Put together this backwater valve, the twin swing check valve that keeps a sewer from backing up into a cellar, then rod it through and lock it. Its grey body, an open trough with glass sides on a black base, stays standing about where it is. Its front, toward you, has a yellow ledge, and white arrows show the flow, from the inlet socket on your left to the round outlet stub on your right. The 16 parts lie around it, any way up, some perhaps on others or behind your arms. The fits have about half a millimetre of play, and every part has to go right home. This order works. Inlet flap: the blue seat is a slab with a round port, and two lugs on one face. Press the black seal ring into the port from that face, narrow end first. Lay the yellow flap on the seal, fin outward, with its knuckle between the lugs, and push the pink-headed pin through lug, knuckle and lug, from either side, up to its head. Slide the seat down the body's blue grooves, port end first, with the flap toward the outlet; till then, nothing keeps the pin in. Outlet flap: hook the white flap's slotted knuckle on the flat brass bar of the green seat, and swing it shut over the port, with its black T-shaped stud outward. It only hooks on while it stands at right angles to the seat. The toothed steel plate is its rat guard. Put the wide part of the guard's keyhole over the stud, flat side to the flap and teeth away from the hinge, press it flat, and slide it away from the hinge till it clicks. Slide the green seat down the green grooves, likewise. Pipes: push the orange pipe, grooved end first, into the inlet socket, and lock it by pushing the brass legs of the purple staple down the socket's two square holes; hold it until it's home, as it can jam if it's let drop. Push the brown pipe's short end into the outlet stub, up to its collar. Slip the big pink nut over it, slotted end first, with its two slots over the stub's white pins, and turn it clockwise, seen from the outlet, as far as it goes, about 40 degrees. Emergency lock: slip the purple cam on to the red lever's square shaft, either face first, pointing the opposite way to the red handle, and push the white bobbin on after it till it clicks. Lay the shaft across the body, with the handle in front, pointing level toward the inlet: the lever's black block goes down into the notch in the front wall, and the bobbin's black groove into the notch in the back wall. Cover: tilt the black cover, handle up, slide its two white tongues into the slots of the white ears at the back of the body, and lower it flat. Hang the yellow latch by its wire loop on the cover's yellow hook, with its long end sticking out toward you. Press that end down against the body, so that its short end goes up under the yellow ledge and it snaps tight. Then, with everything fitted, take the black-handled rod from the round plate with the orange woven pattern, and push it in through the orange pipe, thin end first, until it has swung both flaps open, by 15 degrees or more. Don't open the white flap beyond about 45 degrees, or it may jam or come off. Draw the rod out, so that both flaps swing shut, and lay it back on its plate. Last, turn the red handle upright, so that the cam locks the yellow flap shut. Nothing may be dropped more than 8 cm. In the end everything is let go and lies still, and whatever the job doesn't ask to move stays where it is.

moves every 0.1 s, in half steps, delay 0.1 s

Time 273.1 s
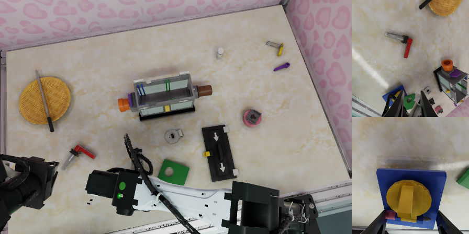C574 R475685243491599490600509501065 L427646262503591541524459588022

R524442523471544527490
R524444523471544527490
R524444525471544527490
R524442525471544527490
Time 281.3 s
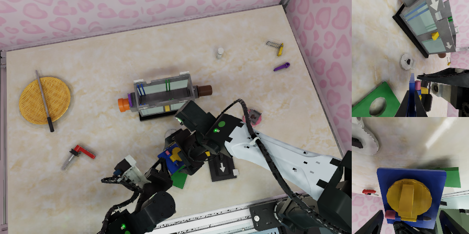C574 R499675265445578471559511420075 L493671269519552583551422537007

R506490503
R513480506
R530456516
R545434523
R534442516
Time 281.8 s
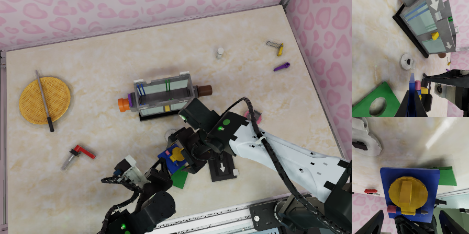C574 R502672267445578472558511419075 L493671269519552583551422537007

R515462505
R506486491498492500500
R500496490496494499500
R497496493
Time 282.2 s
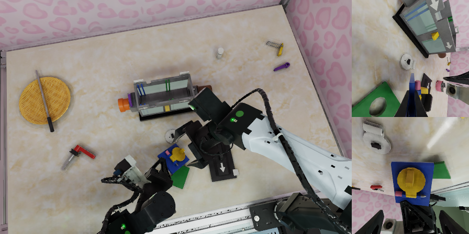C574 R506666269444578473557512419075 L493671269519552583551422537007

R494494497
R494494499
R494496499
R496502497
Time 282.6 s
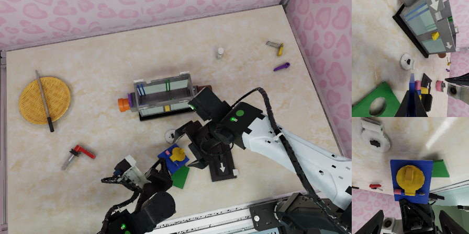C574 R506665269444578472558512419075 L493671269519552583551422537007

R498506498
R500506498
R500506498
R500506498
R500504500
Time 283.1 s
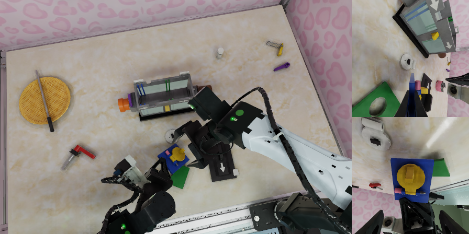C574 R506665269444578471558512420075 L493671269519552583551422537007

hold
hold
hold
hold
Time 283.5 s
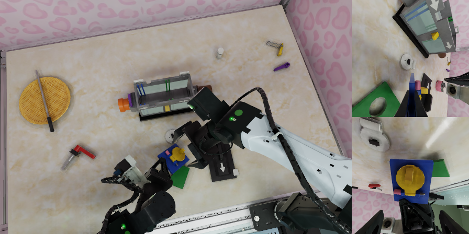C574 R506666268444578471558512420075 L493671269519552583551422537007

R520482514508504501500
R537462529514508503500
R545456533518510503500
R553446540522514504500
R555446541524514502500
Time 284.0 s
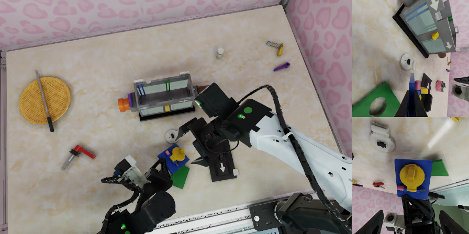C574 R509662271442578475556516419075 L493671269519552583551422537007

R550460536520512500500 L495474517497504507495
R545468531519510497500 L489450535493508515495
R536476525515508497500 L486432544492510519495
R527482519513506496500 L486430540490516522495
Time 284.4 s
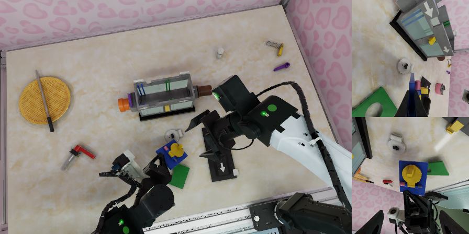C574 R515656275439578483552522417075 L492666273517553583553424538007

R517484515513504498500 L484446530484520530495
R512486514511504498500 L483460523480522533495
R512486514510504500500 L483456523479522535495
R512486514510504500500 L483452525480522533495
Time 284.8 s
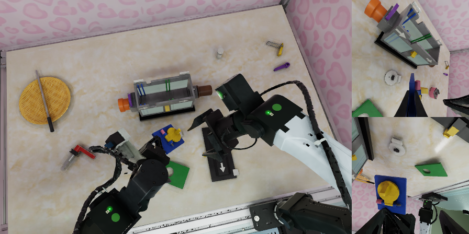C574 R516655276440578484552523418075 L490653282516557581561430537007

R510486514510504500500 L483456523480522533495
R508488512508504499500 L482468529477522534495
R504494509506504499500 L480476531475522536495
R503498507 L480478533475522534495
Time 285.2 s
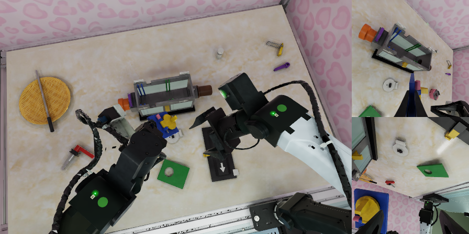C574 R517654277440579488551526418075 L488640291514562577572440535007

R501500504 L477482538475524536495
L475486544472526540495
L483502527476522532495
L483516525475522534495
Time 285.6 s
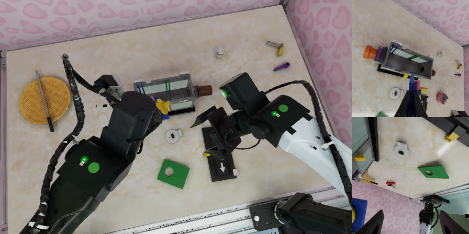C574 R518654277440579489550526418075 L484633302510570571582454533007

L481526523473524538495
L477528545472526542495
L474530550474526542495
L479532527478520532495
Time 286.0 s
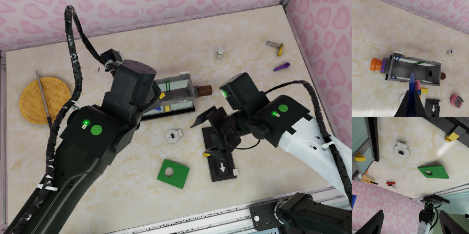C574 R518654277440579489550527418075 L482634311504577564591471529007

L481532515478518529495
L484528511479516527495
L484522519483514523495
L483524517484512521495
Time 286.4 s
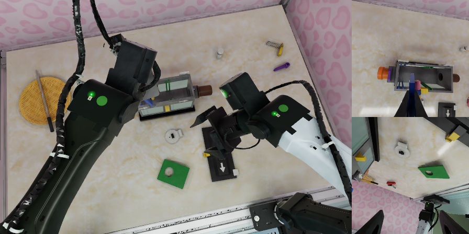C574 R518654278440579489550527418075 L480636317499581558596485522007

L483524503485508517495
L486520501487506516495
L486518501489506514495
L485516505489504514495
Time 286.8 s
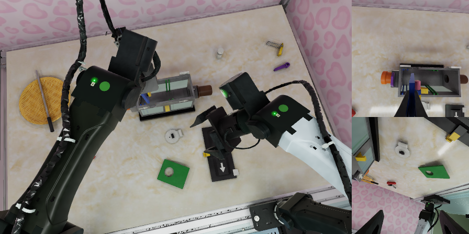C574 R518654278440579489550527418075 L479638320497583555598492518007

L484518507489504514495
L482518507489504514495
L483520503489502514495
L484518497490502512495
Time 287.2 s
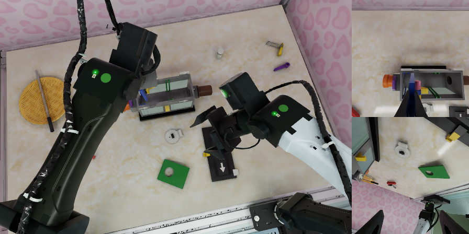C574 R518654278440579489550527418075 L479638323495584554599496515007

L487516495492500511495
L487514492492498509495
L489514492494498509495
L489512494495498507495
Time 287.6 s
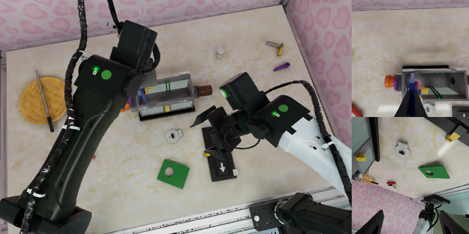C574 R518654278440579489550527418075 L478639323494585553599498514007

L489514494495498507495
L493512495495498505495
L494510497497498504495
L496506497
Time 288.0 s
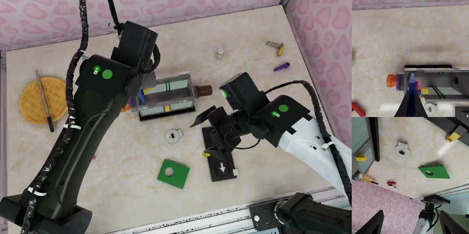C574 R518654278440579489550527418075 L477640322492585551599501514007

hold
hold
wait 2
L498506498
L498510498
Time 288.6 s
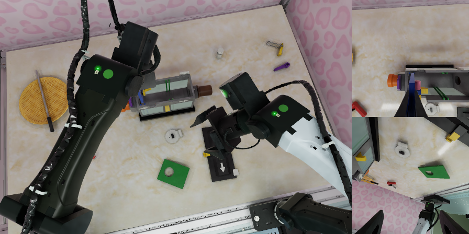C574 R518654278440579489550527418075 L477641322491586551599502515007

L498510498
L498502502507500497495
L500494502509500496495
L499494504507498497495
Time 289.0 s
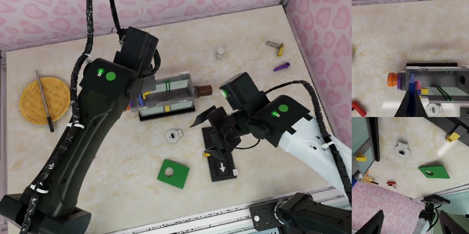C574 R518654278440579489550527418075 L476644321491586550599502515007

L501496504
L501496506
L499496506
L499496506
L499496504
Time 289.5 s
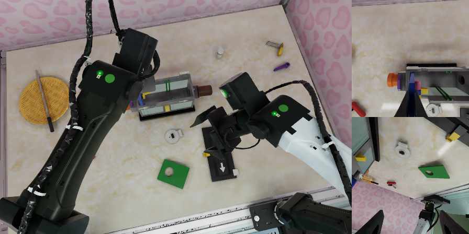C574 R518654278440579489550527418075 L476644321491586551599502515007

L500496502
L500496500
L500494500
L500494500
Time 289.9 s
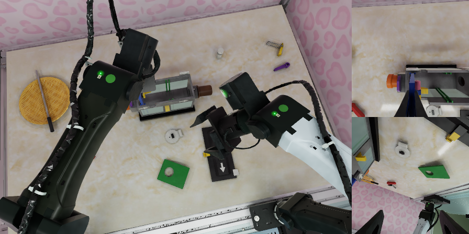C574 R518654278440579489550527418075 L476644322491585551599502515007

L500494500
L500494500
L500498500
L500502500
L500506500498500500495
L500508502
L500510502
L502512502496502501495
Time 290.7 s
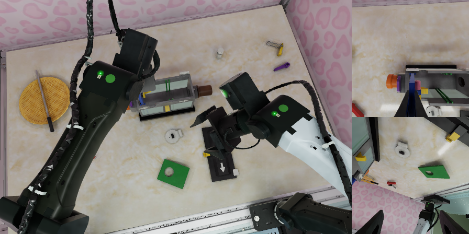C574 R518654278440579489550527418075 L476644322491585551599501516007

L504516503
L504518503
L504518503
L504518503
L504518503
L504518503
L504518503
L504518503
L504514503
L502508500
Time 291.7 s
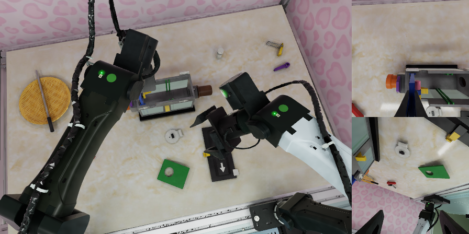C574 R518654278440579489550527418075 L476646322491586550599502515007

hold
L500490500
L500490498
L500490500
L500490498
L500492500
L500492500
L500492500
L500492500
L502514498
L504538499
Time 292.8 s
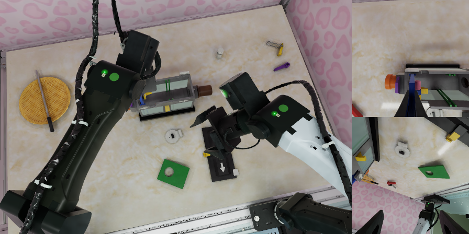C574 R518654278440579489550527418075 L476648322490586549599502515007

L504556499
L504572501
L506558501
L504550501
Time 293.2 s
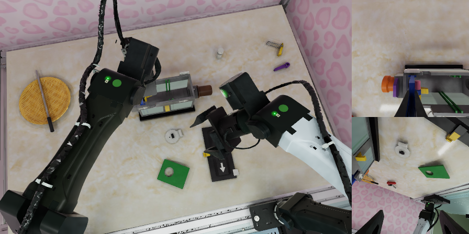C574 R518654278440579489550527418075 L476654322491586550599502515007

L504546501
L504548501
L504540499
L504538501
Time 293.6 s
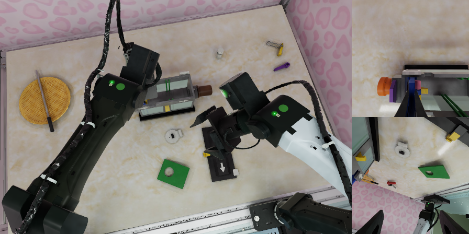C574 R518654278440579489550527418075 L476658322491586550599502515007

L504538501502500500495
L504540499
L504542501
L504538501
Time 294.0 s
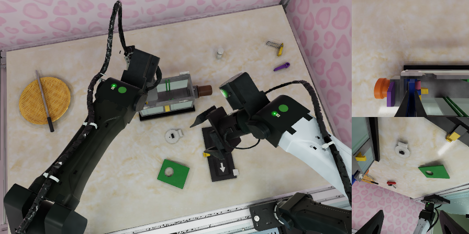C574 R518654278440579489550527418075 L476661322491586551599502515007

L504532501
L504530499
L504528499
L504526499
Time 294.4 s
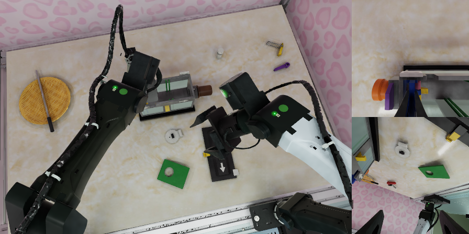C574 R518654278440579489550527418075 L476663322491585551599502515007

L504524499
L504522499
L504520501
L502514500
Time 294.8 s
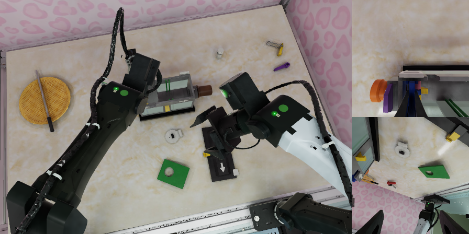C574 R518654278440579489550527418075 L476664322491585552599501515007

L502512500
L502512500
L500510500
L500510500
L500510502
L500508500
L500506500
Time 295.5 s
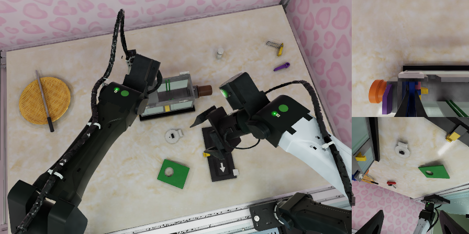C574 R518654278440579489550527418075 L476666322491585551599502515007

hold
L500494500
L500496500
L500494500
L500494500
L500494500
L500496500
L500496500
L500496500
L500498500500500500515
L500500500500500500515
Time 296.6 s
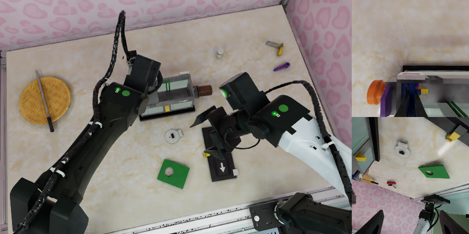C574 R518654278440579489550527418075 L476667322490586551599502516008

L500500500500500500512
L494502497
L493504497
L493504497
L493498493
L494494491
L497484485
L496476479
L498452465
L501428451
